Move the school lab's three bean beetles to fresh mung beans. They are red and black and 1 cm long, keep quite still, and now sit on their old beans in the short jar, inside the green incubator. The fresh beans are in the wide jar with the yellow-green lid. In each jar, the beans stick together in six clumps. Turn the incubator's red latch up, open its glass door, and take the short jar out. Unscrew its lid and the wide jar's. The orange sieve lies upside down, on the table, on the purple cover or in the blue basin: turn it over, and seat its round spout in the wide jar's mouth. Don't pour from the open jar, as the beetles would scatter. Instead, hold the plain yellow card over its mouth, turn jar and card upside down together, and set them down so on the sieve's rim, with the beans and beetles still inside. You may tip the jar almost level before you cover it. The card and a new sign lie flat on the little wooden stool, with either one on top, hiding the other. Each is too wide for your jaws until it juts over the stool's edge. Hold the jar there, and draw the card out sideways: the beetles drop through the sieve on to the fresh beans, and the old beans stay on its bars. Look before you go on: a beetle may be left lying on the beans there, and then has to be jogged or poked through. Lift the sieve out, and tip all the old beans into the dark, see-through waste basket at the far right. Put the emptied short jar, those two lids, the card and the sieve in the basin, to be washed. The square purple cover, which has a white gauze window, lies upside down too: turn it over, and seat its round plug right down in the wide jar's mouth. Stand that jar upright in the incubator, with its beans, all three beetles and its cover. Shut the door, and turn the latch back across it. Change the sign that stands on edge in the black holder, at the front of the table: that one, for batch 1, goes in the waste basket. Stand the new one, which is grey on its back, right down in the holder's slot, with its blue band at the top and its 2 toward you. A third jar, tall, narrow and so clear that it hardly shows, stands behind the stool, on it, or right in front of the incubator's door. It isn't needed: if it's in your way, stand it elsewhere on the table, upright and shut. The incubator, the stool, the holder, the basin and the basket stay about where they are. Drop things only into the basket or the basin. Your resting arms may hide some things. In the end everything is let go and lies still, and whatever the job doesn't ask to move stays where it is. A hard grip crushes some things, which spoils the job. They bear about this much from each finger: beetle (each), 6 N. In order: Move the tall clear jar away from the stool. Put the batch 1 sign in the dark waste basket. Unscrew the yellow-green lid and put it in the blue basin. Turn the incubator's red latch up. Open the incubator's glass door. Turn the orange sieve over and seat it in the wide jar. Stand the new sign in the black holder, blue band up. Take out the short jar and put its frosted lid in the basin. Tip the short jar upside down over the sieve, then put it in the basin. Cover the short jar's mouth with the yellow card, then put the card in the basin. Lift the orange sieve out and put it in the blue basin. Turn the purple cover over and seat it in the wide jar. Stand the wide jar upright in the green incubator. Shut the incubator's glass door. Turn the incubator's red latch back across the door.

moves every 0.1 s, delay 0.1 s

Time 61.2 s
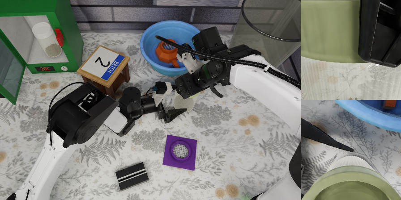C561 R533649349480592534587500549081 L531665347597500525525500403093

hold
L501501500500501500460
L501501500500501500460
L501501500500500500474
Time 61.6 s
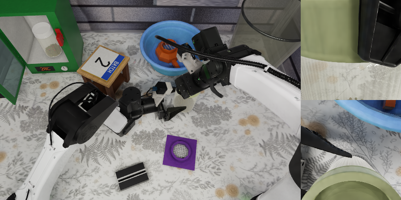C561 R533649349480592535587500549081 L531665347597500525525500403076

L501500500500500500475
L500501500500500500475
L501500500500500500475
hold
R499500500500499500490
R499500499499495500490 L500501499500501500490
R498499498499491500490 L500502499
R497498497499483500490 L500502498500503501490
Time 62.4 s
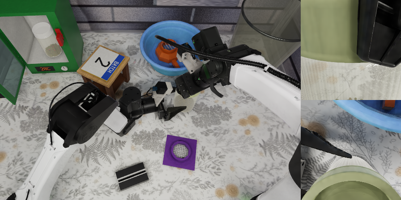C561 R533649349480592534587500550081 L531665347597500525525500403076

R496496496500477500490 L499502498500503501490
R495496496500472500490 L498503498500504501490
R495496495500469500490 L497502498500504501490
R495496494501467500490 L497502498500505501490
